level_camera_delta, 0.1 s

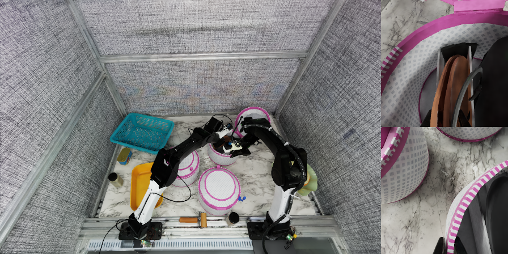R 212 777 444, -50 85 -16, -29 0 96, 7. L 169 789 561, 54 74 41, 48 13 -87, 22. Camera 903, -2 77 64, 100 2 0

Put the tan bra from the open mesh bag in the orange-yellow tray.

R500500500500500500493 L503500501501501499478
